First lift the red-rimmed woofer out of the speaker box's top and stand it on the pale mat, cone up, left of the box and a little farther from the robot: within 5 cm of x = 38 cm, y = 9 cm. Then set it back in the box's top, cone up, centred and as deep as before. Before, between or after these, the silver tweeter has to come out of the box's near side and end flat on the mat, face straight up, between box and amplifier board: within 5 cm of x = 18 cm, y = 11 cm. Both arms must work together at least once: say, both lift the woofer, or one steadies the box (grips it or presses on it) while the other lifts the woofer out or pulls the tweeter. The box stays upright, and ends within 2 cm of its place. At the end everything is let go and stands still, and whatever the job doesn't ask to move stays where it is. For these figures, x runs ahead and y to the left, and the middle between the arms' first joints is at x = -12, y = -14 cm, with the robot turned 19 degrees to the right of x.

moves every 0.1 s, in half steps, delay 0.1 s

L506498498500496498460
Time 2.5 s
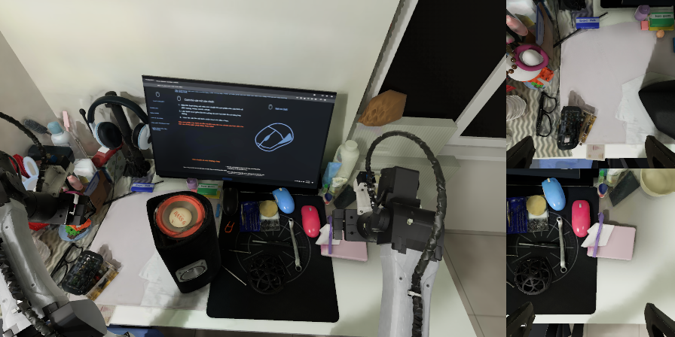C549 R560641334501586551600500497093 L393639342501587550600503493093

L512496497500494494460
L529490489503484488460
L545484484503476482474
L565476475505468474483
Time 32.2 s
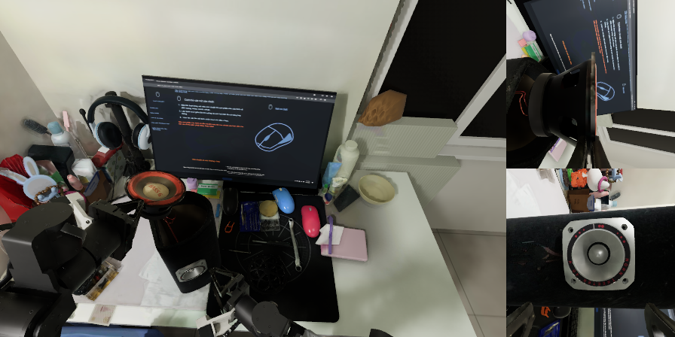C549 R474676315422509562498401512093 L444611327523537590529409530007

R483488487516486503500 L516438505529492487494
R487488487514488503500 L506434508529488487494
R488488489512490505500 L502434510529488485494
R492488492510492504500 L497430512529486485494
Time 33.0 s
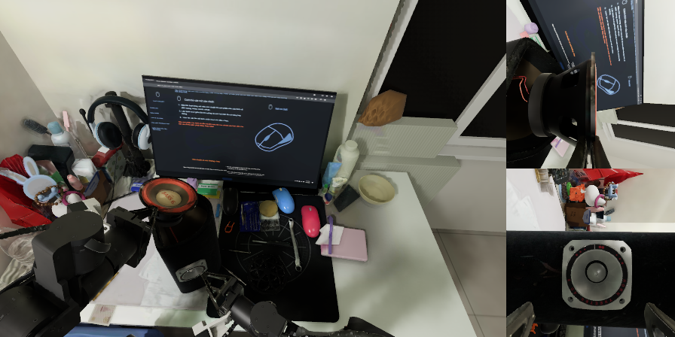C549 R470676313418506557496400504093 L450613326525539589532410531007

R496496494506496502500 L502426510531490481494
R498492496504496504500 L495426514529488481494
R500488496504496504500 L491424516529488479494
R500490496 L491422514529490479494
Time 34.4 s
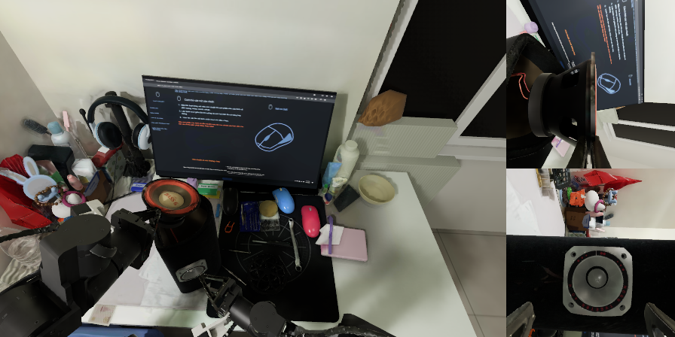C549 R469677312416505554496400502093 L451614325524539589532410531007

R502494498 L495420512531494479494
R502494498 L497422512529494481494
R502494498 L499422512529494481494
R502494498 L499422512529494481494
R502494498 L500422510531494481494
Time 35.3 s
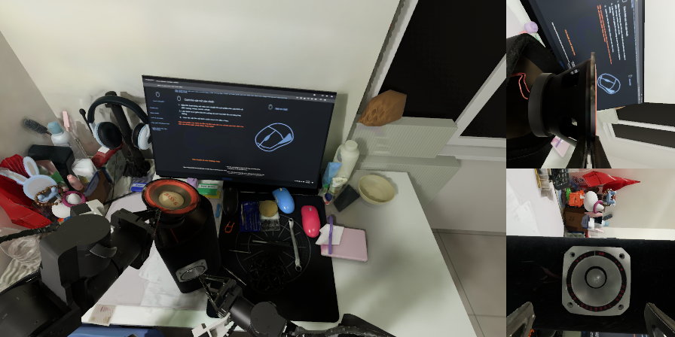C549 R469676312416504554496400502093 L451614325524539589532410531007

L500422510531494481494
L500422510531494481494
L497422512529492481494
L497422512529494481494
L497422512529492481494
L496420510531494479494
L497422512529494479494
L497422512529494479494
L499422512529494481494
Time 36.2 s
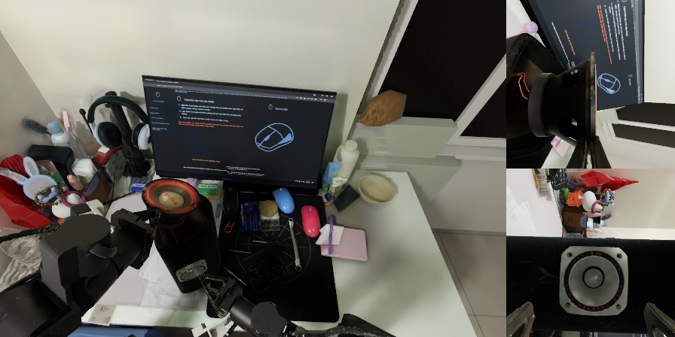C549 R469676312416503554497400501093 L451614325524539589532410531007

L500422510529494481494
L500422510529494481494
L498420510531494479494
L495420512531492479494
L497422512529492481494
L499422512529494481494
L497422512529492481494
L496420510531494479494
L496420510531494479494
L497422512529494479494
L499422512529494481494
L499434514531494481494
L497444512535494480494
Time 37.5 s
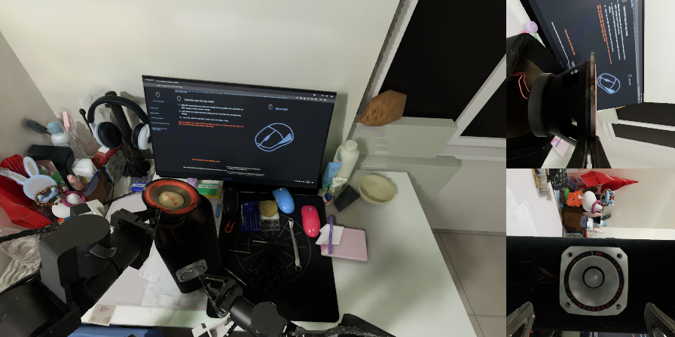C549 R469676312416503554497400501093 L451614325524539589532410531007

L497472516539496480494
L495488516545496480494
L495494518551498480494
L499486520555500481494
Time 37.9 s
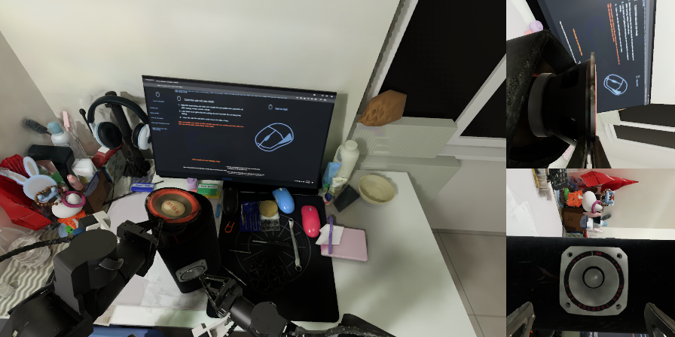C549 R469676312416503554497400501093 L450626325525535590531409527007

L497474520553500481494
L499484520543498486494
L497486516531498489494
L497492512520498493494
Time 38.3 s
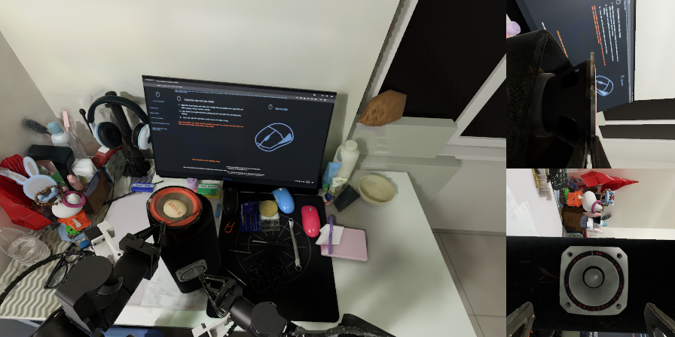C549 R469676312416503554497400501093 L450629327528515595525403508007

L498500510512496495494
L496508508508496496494
L496514506506494498494
L496520506504494498494
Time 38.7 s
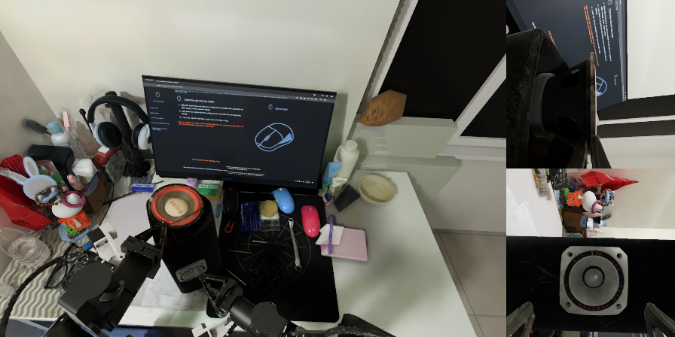C549 R469676312416503554497400501093 L450630327529510595523403503007

L496518508500494498494
L494518508496492500494
L494518508492492500519
L494490506498494494519
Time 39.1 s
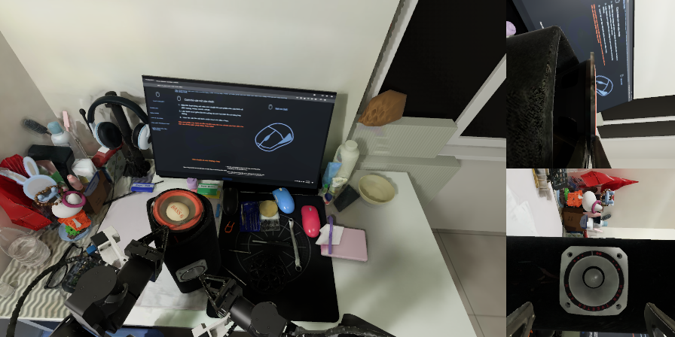C549 R469676312416503554497400501093 L450636327528515595526404508009

L494478506494492492515
L494500508482492495500
L498508508468492494500
L500516508460492496500
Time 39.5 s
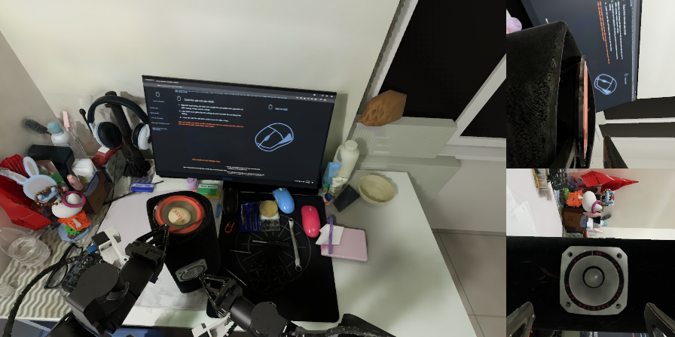C549 R469676312416503554497400501093 L451635327528519594525404511024

L500522508456490496500
L500526506454492498500
L500526504452492500500
L500526502450492504500
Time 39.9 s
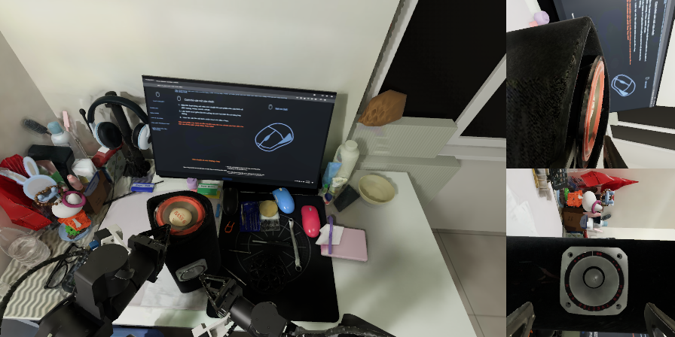C549 R469676312416503554497400501093 L451638328526541588525409534024

L500524502454494506500
L498524500458494508500
L496516492468496506500
L495510484474496505500
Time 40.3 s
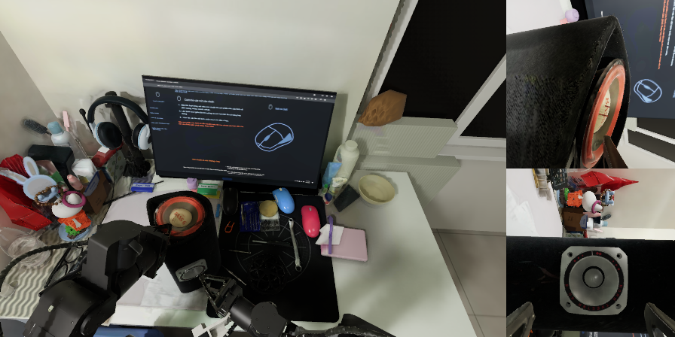C549 R469676312416503554497400501093 L451640329521559578528420552024

L493502476480496503500
L491498470484496501500
L493490472486494497500
L495484478488490493500
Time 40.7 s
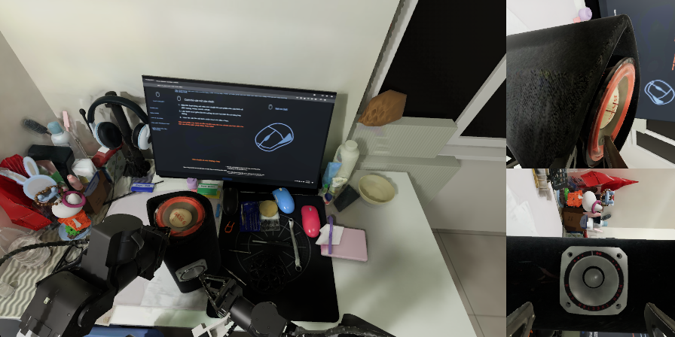C549 R469676312416503554497400501093 L450639326521564574529424558024

L501472482490488490500
L505464488493486488500
L506460500496488492500
L507460512498488496500
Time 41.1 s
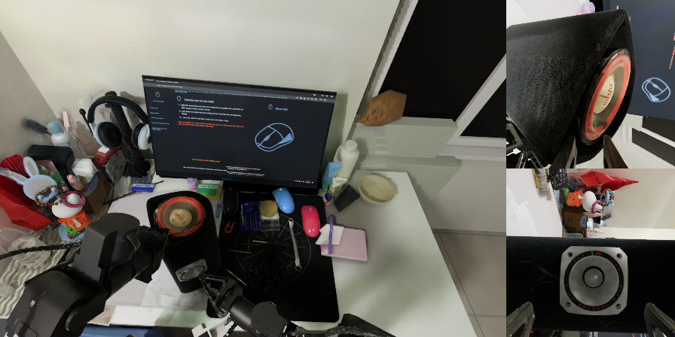C549 R469676312416503554497400501093 L451634323523565573523424561024

L505468516498490498500
L503476516498492500500
L498486510498492500500
L496490504500492500500
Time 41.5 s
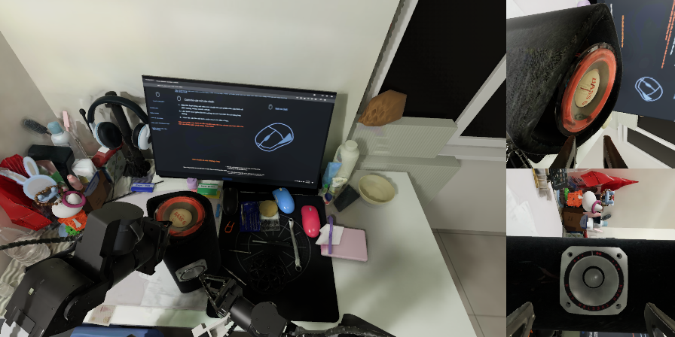C549 R469676312416503554497400501093 L453631325523565572522424562024

L494492502500492500500
L494492502500494500500
L494492502502494500500
L494490502502494500500
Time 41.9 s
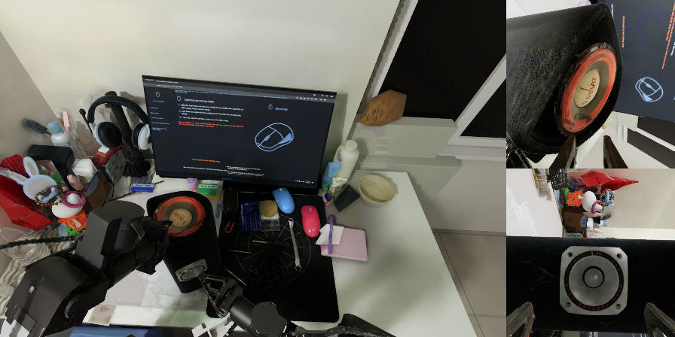C549 R469676312416503554497400501093 L453631325523565572521424562024

L496490502
L494490504502494500500
L494490504502494500500
L494490504502494500500
L496490502
L496490502
L496492504
L496494502
L496494502
L496494502
L496494502
L496494502
L496494502
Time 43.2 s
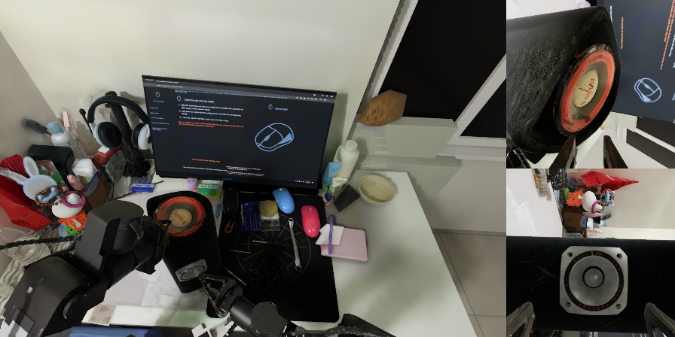C549 R469676312416503554497400501093 L453630325522565573521424562024

L498496502
hold
hold
hold
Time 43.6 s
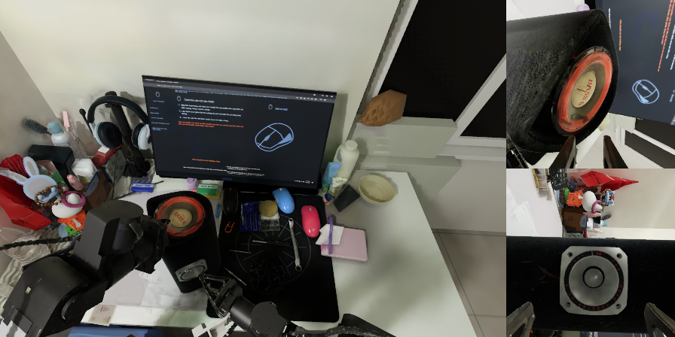C549 R469676312416503554497400501093 L452629325521565573520424562024

hold
R490500504 L498504496506500498500
R478498507 L494508490512500497500
R465494516 L491516482524500493500
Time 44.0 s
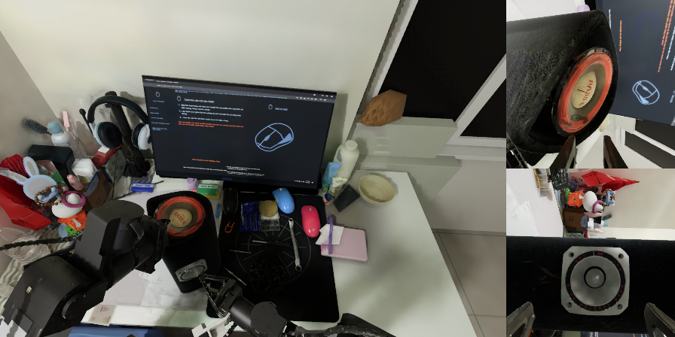C549 R469678312416506554495400503093 L452630325521564574520424561024

R453482524 L485516473535500490500
R455476526504500506500 L489516481537500488500
R461476526504500506500 L492512494535498488500
R473476521504500506500 L500514510524498491500
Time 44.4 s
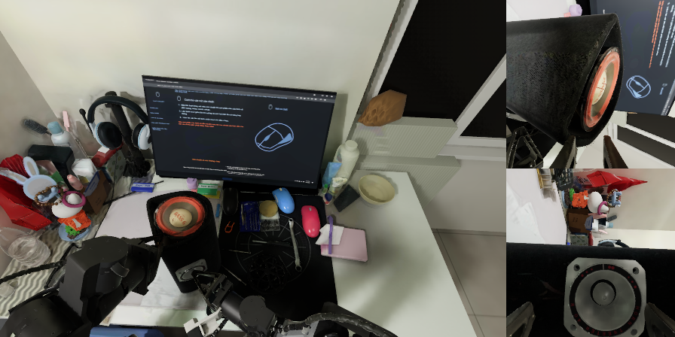C549 R463678315416507554494400503093 L449635318525551582517414548024

R481476517504500506500 L505514514518498495500
R487480511504500506500 L505510514514498495500
R489480512 L506508510512500495500
R489480512 L502510508512500495500
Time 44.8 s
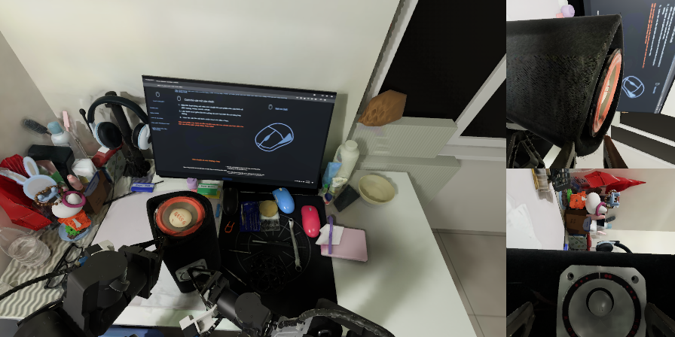C549 R461677316416506554495400502093 L449637319525545585515411543024

R491480512 L502516508510500496500
R491482512 L504522506506500498500
R493482512 L504524506
R493482512 L504524506
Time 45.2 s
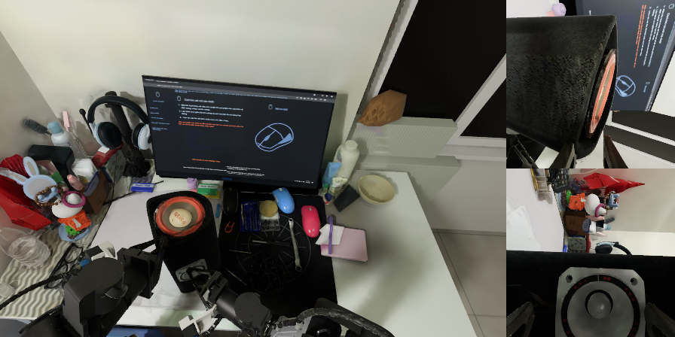C549 R461677316415505553495400502093 L449637320526540588511408538024

R493482512 L502524504
R493482512 L502524502
R493482512 L502524500
R496486510 L502524500498502504500
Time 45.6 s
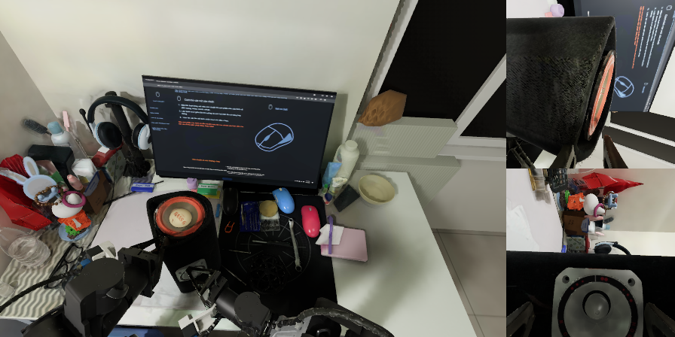C549 R460675317416503554497400501093 L450637320526539588511408538024

R498498504 L502524500498502504500
L502524500496502504500
L502524500496502506500
L502524500496502506500
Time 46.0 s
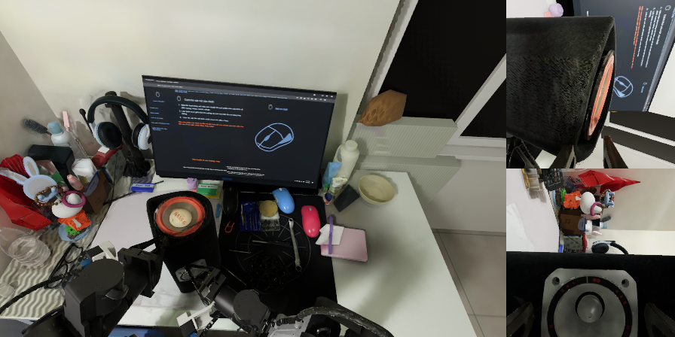C549 R460675317416503554497400501093 L450637320526538589511408537024

L502524500496502506500
L502524500496502506500
L502524500496502506500
L502522500496502506500
L502522498494502506500
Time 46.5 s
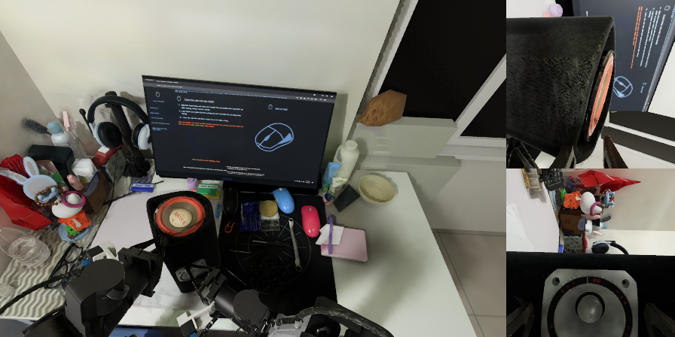C549 R460675318416503554497400501093 L450637320526538589510408537024

L500522498494502506500
R500500500500500500460 L500534496494502506500
R500500500500500500460 L500542496494502506500
R500500500500500500460 L500550494494502506500
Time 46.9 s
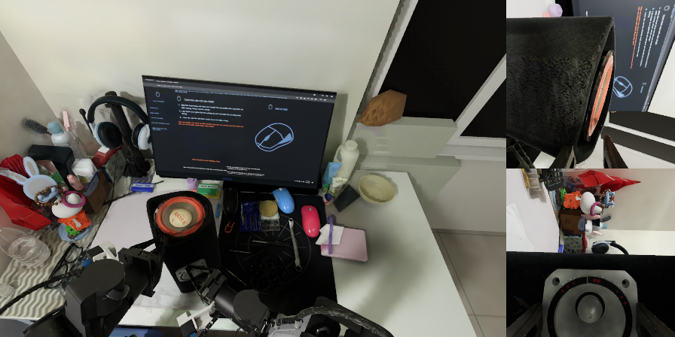C549 R460675318416503554497400501076 L450637320526537589510407535024

R500500500500500500460 L500550494492502508500
R502500496500500500460 L500550494488502509500
R504498492 L500550496486502509500
R507498488 L500552496483504511500
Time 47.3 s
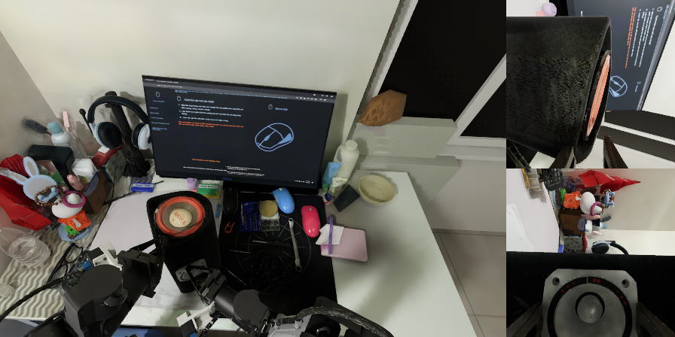C549 R460675318416503554497400501076 L450637320526533590508406532024

R509498484 L500550494483504511500
R513498483 L502550494483504511500
R515496481 L502550494483504511500
R515498481 L502550494483504511500
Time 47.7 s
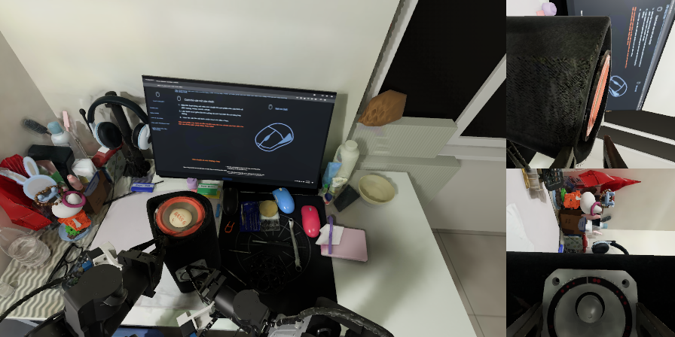C549 R460675317416503554497400502076 L450637320527533590508406532024

R515498483 L500550494483504511500
R513498485 L500550494483504511500
R513498485 L500550494483504511500
R511498486 L500550494485502511500
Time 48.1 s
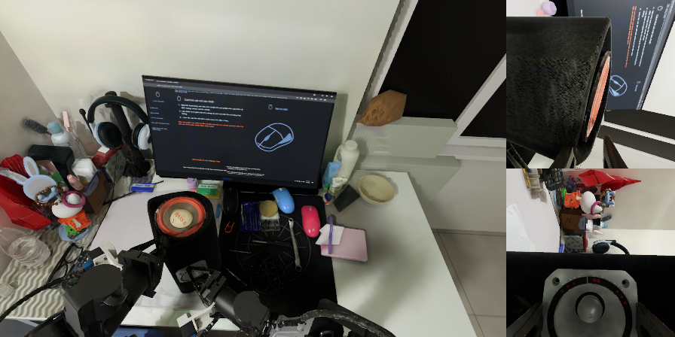C549 R460675317416504554497400502076 L450637320527533590508406532024

R511498486 L500550494485502511500
R511498486 L500550494485502511500
R511498486 L498550494483502511500
R511498486 L498550494483502511500
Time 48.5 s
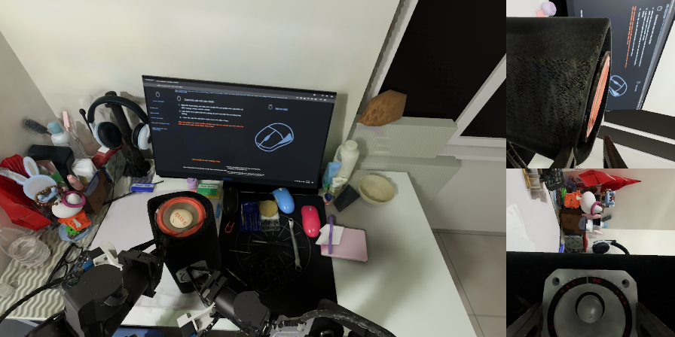C549 R460675317416504554497400502076 L450637320527533590508406532024

R511498488 L498550494483502511500
R506496494 L500550494483504511500
R502494498 L500550494483504511500
R500492498 L500550494483504511500
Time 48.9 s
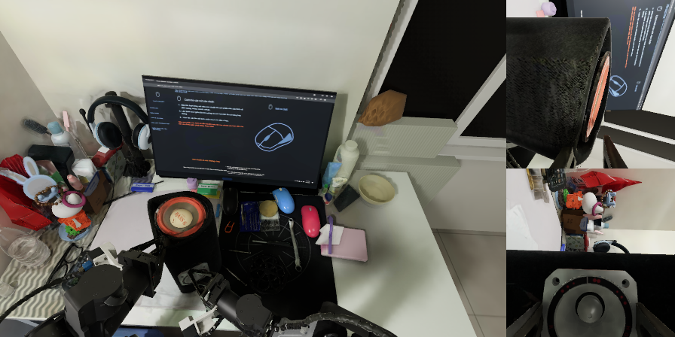C549 R462675315416504554496400502076 L450637320527533591508406532024

R500492498 L500550494483504511500
R500494498 L500550494483504511500
R500494498 L500550494483504511500
R500492498 L500550494483504511500
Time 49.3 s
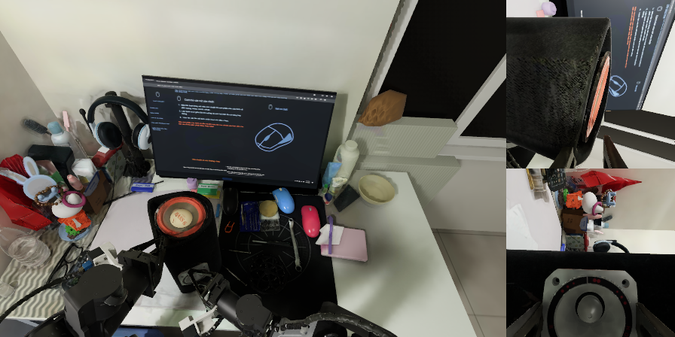C549 R462675315416504554496400502076 L450637320527533590508406532024

R500492498 L500550494483502511500
R500492498 L500550494485502511500
R500494498 L500550494483504511500
R500492498 L498550494483502511500
R500494498 L500550494483504511500
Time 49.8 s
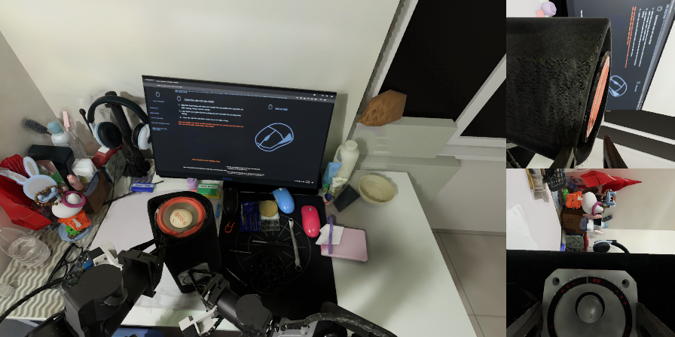C549 R462675315416504554496400502076 L450637321527533590508406532024

R500494498 L500550492483504511500
R500494498 L500550492483504511500
R500494498 L500550492483504511500
R504494494500502500490 L500550492483504511500
R507494488500504500490 L500550492483504511500
R509496484 L500550492483504511500
R511502485 L500550492483504511500
R513506489 L500550492483504511500
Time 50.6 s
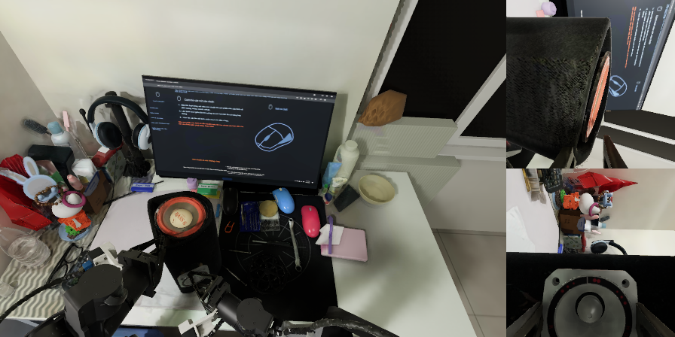C549 R462674313416503555497400501076 L450637321527533590508406532024

R511504486 L500550494485504511500
R511502486 L498546494485502511500
R509500488 L500546494485502511500
R509502488 L498546494483502511500
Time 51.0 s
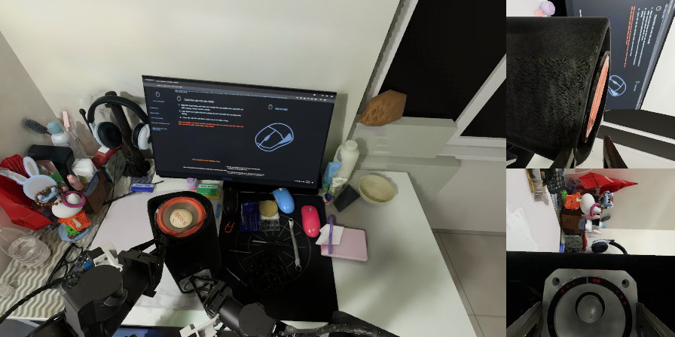C549 R464674310417503555497400501076 L450637321527532591508405531024

R509502488 L498546494483502511500
R509504484 L498546494483502511500
R511502486 L498546494483502511500
R511502485 L498546494483502511500
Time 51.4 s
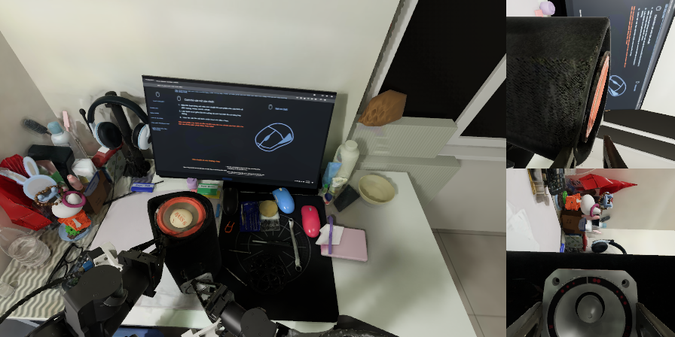C549 R465674308417503555497400501076 L450637321527532591508405531024

R508502490 L498546494483502511500
R509504488 L498546494483502511500
R509506488 L498546494483502511500
R509506488 L498546494483502511500
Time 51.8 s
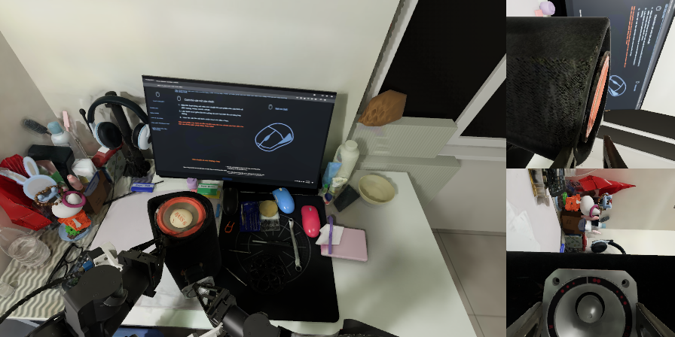C549 R466674306417503555497400501076 L450637321527532591508405531024

R506502494 L498546494483502511500
R504502498 L498546494483502511500
L498546494483502511500
L498546494483502511500
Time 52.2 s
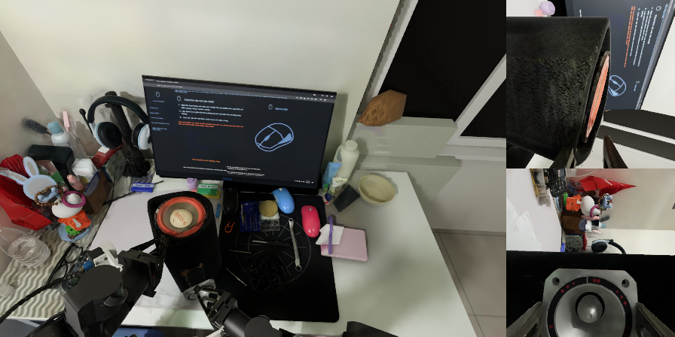C549 R467674305417503556497400501076 L450637321527532591508405531024

L498546494483502511500
L498546494483502511500
L498546494483502511500
L498546494483502511500
L498546494483502511500
L498546494483502511500
L500538494483502511500
L500530494483502511500
R494494494498498502490 L500504496483502511500
R486488489494496504490 L498478498485502511500
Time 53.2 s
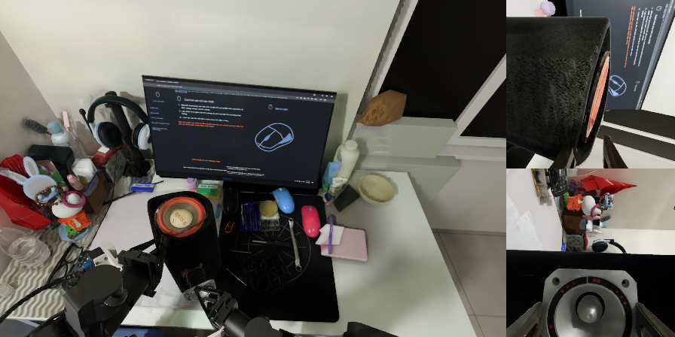C549 R467675305417504556496400501076 L450637321526534590509406533024

R467472474486492509490 L498446498488502509500
R448456463477488517490 L498416496494502504500
R428436458467486522490 L496382492494502502500
R422432458457486522490 L495368488492502500500
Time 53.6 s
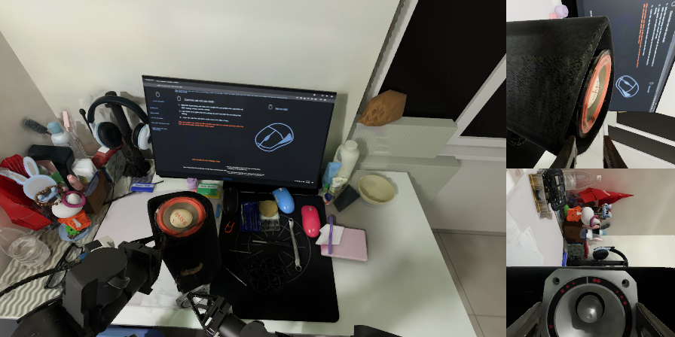C549 R460670298413503549501400508076 L450630320525546585515411543024

R423440470449492518490 L493380486488500501500
R427450478445496513490 L493406482484500503500
R428466495441502509490 L493440480484500503500
R430480505440506505490 L493460482488500501500
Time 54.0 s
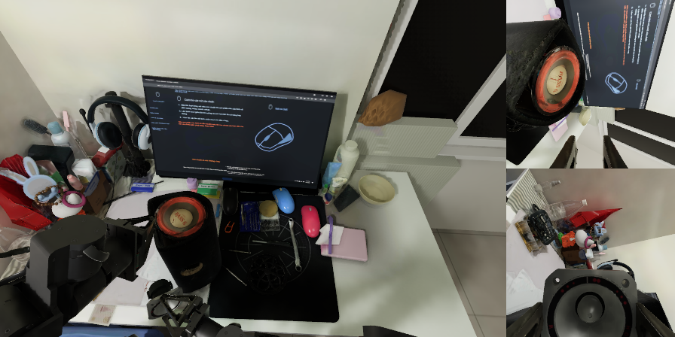C549 R448657293410504544511405531076 L449612319524553582518415550024

R425492514438510503490 L495480486494500500500
R425496518438512501490 L496482492
R423496524440516503490 L500480498504500492500
R423496528440518505490 L502472502508498490500
